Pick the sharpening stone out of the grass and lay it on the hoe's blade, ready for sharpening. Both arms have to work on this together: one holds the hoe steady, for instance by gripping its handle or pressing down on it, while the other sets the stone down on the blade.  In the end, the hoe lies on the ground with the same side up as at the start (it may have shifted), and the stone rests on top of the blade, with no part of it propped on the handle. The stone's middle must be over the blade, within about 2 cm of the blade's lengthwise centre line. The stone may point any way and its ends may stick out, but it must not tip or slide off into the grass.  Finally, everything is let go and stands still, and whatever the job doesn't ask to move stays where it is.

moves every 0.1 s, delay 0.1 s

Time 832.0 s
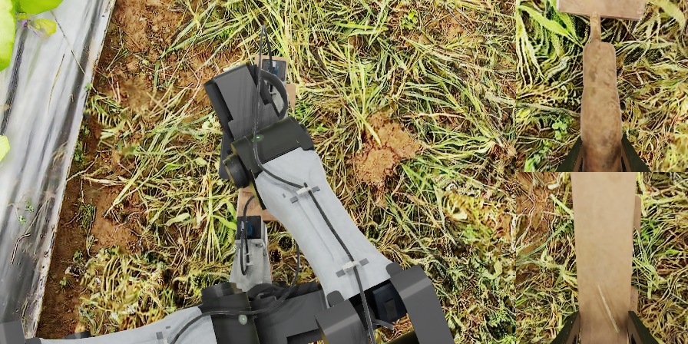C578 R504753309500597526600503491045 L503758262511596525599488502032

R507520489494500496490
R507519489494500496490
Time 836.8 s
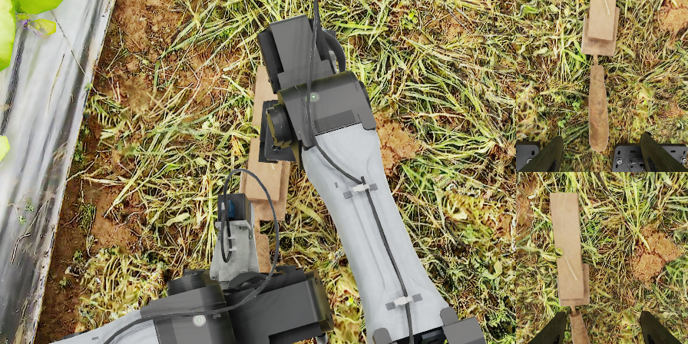C578 R519729308506598517599496491070 L500729265514594531599484503073

R497486503504499504500 L492512490494502504500
R499492501502500503500 L491512490494502504500
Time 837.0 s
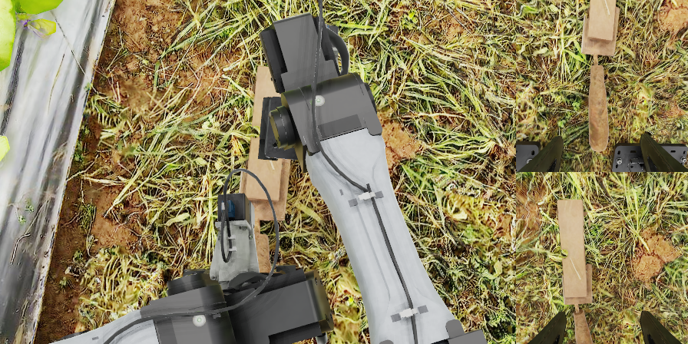C578 R519727308505598519600497491070 L500729265514594531599484503073

R499493501502500502500 L492512490494502504500
R499493501 L492512490494502504500
R499493501 L492512490494502504500
R499493501 L492512490494502504500
R499493501 L492512490494502504500
R499494501 L492512490494501504500
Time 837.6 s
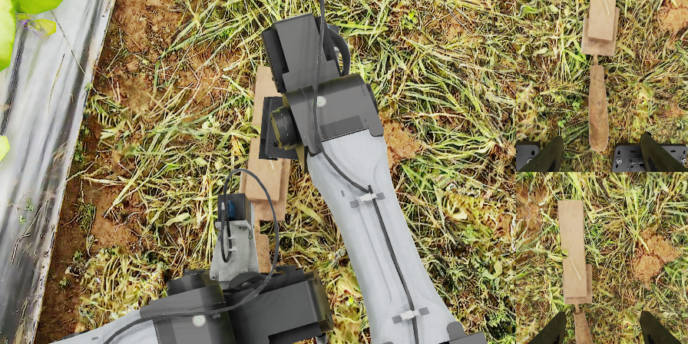C578 R519727308505598520600497491070 L500730264514594530599484503073

R499495501 L493511492495501503500
R499497501 L495507495496501502500
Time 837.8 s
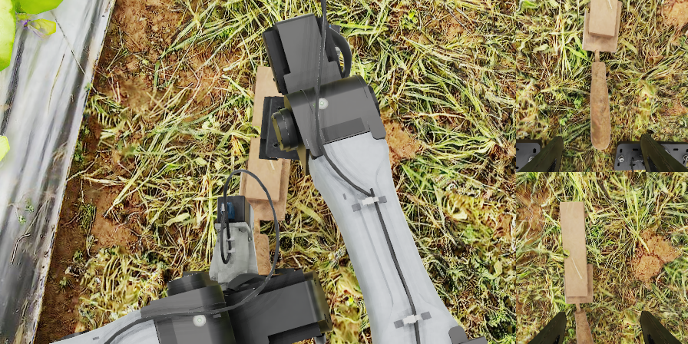C578 R518726308504598520600498491070 L500731264513595529599485503073

R499498502 L496506496497500502500
R500498501 L496505497497500502500
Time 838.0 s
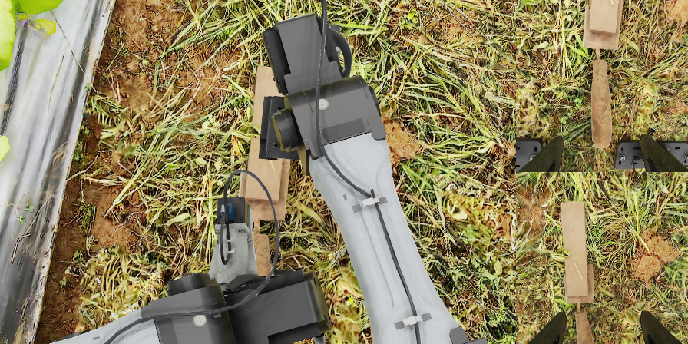C578 R518726308504598521600498491070 L500731263513595528599486502073

R500498501 L496505497
R500498501 L496505497
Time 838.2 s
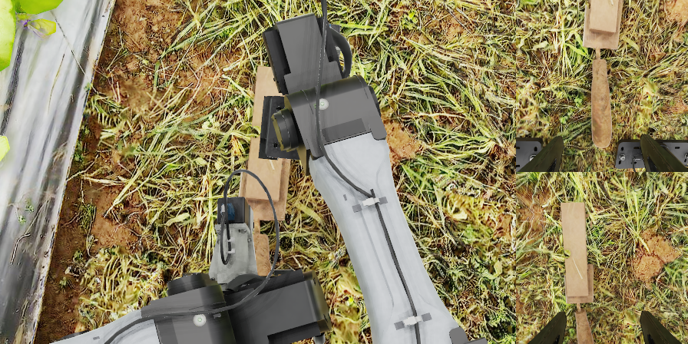C578 R518726308504598521600498491070 L500731263513595527599486502073

R500498501 L497505497
R500498501 L497505498
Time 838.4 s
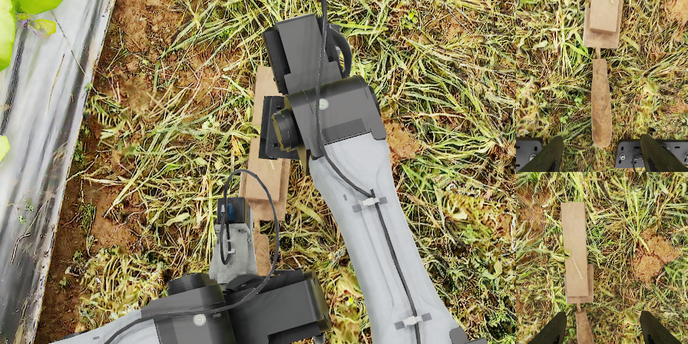C578 R518726308504598521600498491070 L500731263513595527599486502073

R500498501 L496505498
R500498501 L496505498
L496505498
L497505498
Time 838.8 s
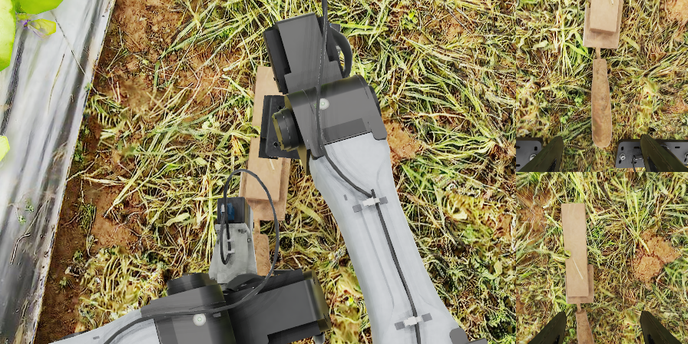C578 R518725308504598521600498491070 L500731263513595527599486502073

L497505497
L497504498
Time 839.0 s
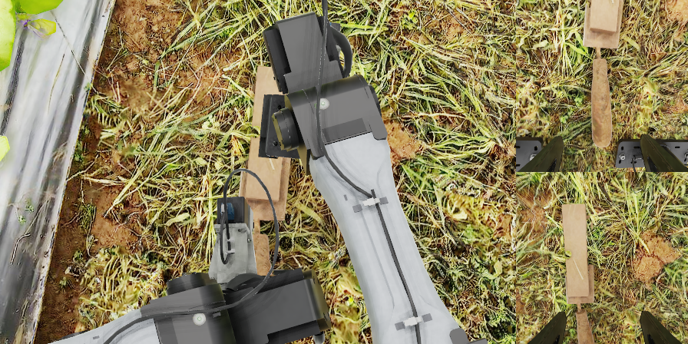C578 R518725308503598521600498491070 L499731263513595527599486503073

L497504498
L497504498
L497504498
L497504498
L497504498
L498504498
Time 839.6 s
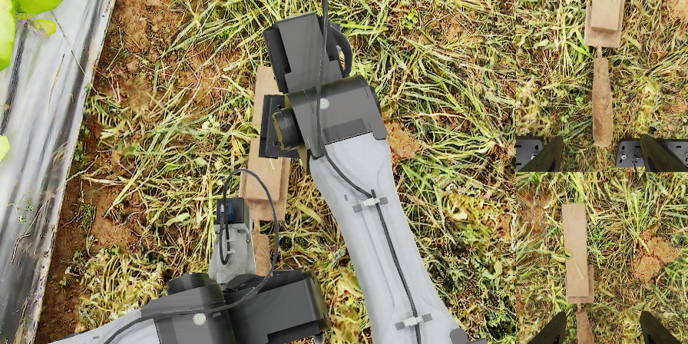C578 R518725308504598521600498491070 L499731263513596526599486503073

L499503499
hold
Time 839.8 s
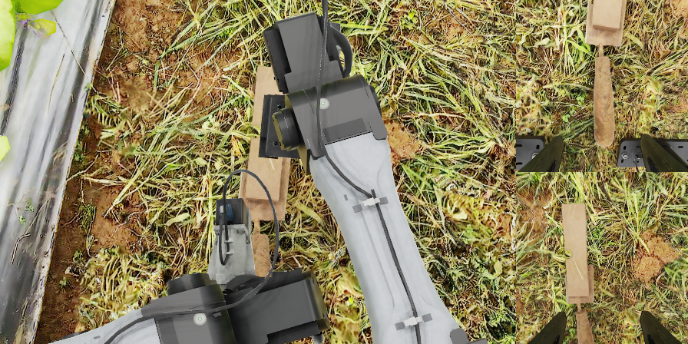C578 R518725308504598521600498491070 L499732262512596526599487503073

hold
hold
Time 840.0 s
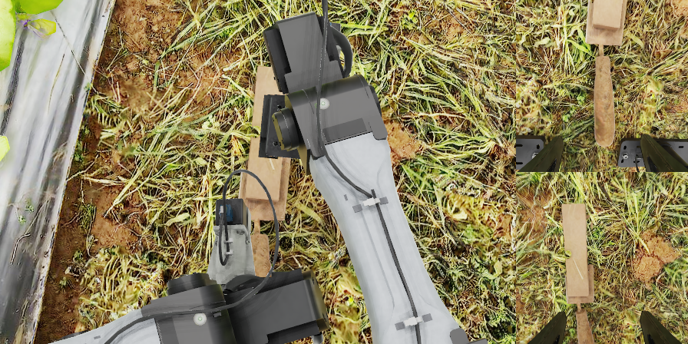C578 R518725308504598521600498491070 L499732262512596525599487503073

hold
hold
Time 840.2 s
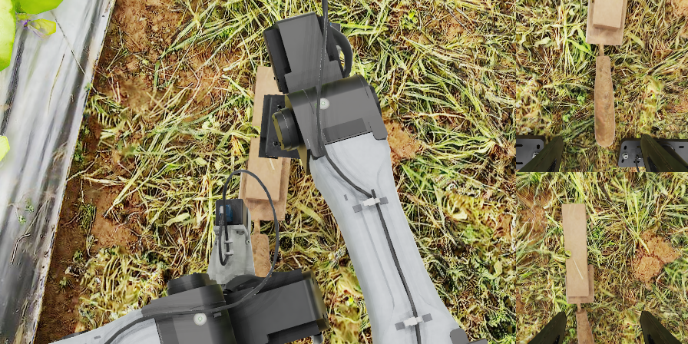C578 R518725308504598521600498491070 L499732262512596525599487503073

hold
hold
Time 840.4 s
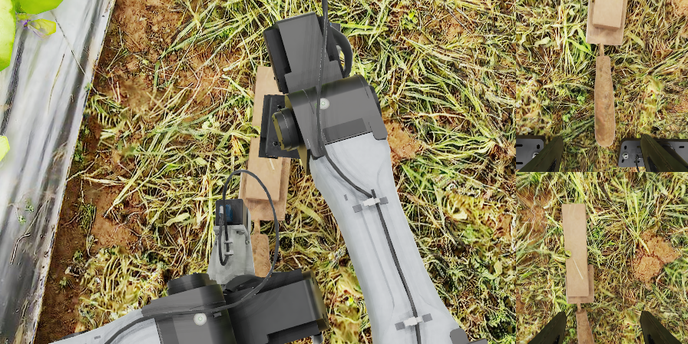C578 R518725308504598521600498491070 L499732262512596525599487503073

done
